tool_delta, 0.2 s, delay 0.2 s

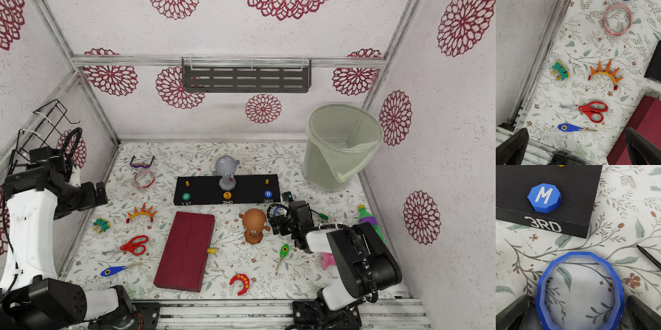R 151 871 463, -18 71 68, 96 -1 27, 95. L -469 644 382, -14 93 34, 93 0 38, 95. Camera 887, 1 77 64, 100 -1 0

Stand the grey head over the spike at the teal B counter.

R493502483500498501499 L505537504497504500500
